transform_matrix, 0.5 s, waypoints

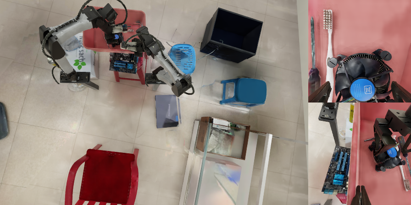R 140 -105 205, 16 71 -68, 97 -1 22, 3. L 244 -10 162, 7 -27 -96, -99 -14 -3, 92. Camera -250 -202 1093, 6 -7 -100, 0 -100 7
right matrix: -0.156 0.975 0.161 0.140 0.699 -0.006 0.715 -0.105 0.698 0.224 -0.680 0.205; gripper: 0.003
left matrix: 0.122 -0.990 0.067 0.244 -0.952 -0.136 -0.273 -0.010 0.279 -0.031 -0.960 0.162; gripper: 0.092

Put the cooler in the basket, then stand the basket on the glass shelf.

right matrix: -0.159 0.973 0.168 0.142 0.701 -0.009 0.713 -0.105 0.695 0.231 -0.681 0.207; gripper: 0.000
left matrix: 0.126 -0.990 0.061 0.243 -0.953 -0.138 -0.269 -0.008 0.275 -0.024 -0.961 0.206; gripper: 0.093
